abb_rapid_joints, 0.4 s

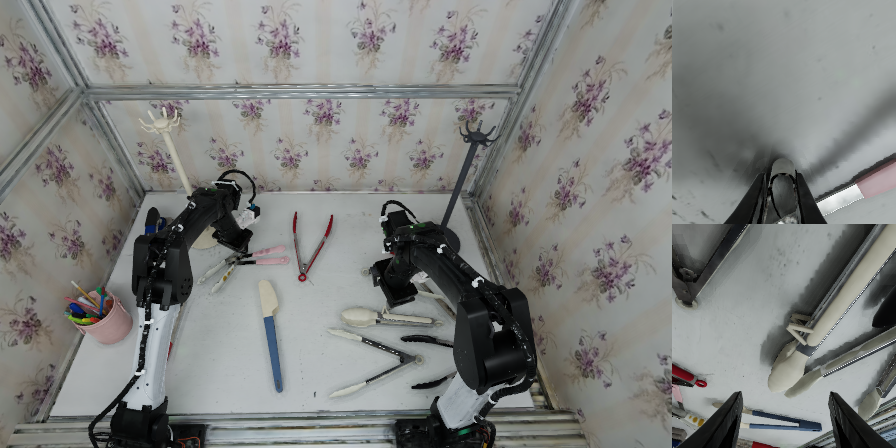R joints 14 96 73 -63 -10 82, 294 -197 114, 4 19 -98, -92 -38 -11, 62. L joints -10 146 127 -65 6 20, 505 200 16, 9 -12 -99, -50 -87 6, 21. Camera -136 -58 891, 65 -2 -76, -2 -100 2
T_ROB_R: MoveAbsJ [14.2,95.7,73.2,-63.3,-10.3,82.1], vmax, fine, tool0;
T_ROB_R: g_MoveTo 61.5;
T_ROB_L: MoveAbsJ [-9.6,145.7,127.5,-65.4,6.1,19.6], vmax, fine, tool0;
T_ROB_L: g_MoveTo 21.5;

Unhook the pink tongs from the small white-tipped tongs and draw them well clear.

T_ROB_R: MoveAbsJ [14.3,97.8,75.0,-56.0,-19.2,62.1], vmax, fine, tool0;
T_ROB_R: g_MoveTo 62.3;
T_ROB_L: MoveAbsJ [-9.7,146.0,128.4,-66.4,6.1,19.5], vmax, fine, tool0;
T_ROB_L: g_MoveTo 0.0;
